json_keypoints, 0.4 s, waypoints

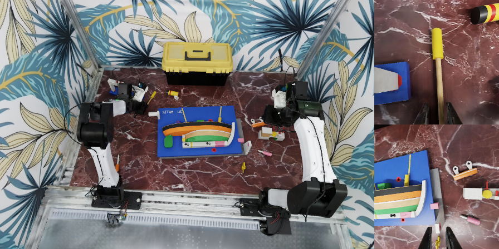R 300 -279 225, 44 21 -88, -2 -97 -25, 15. L 470 259 20, 56 -30 -77, -40 -91 6, 21. Camera -179 10 979, 50 2 -87, 5 -100 1
{"right": {"points": [247.8, -304.9, 329.9, 300.5, -262.2, 229.3, 299.6, -296.6, 220.5]}, "left": {"points": [402.5, 295.0, 113.1, 461.2, 239.9, 21.7, 477.9, 277.4, 19.1]}}

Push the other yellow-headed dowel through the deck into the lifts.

{"right": {"points": [247.7, -304.9, 329.7, 300.4, -263.2, 228.9, 299.6, -296.2, 220.6]}, "left": {"points": [407.0, 290.7, 114.8, 467.0, 236.8, 23.6, 483.1, 274.3, 21.2]}}
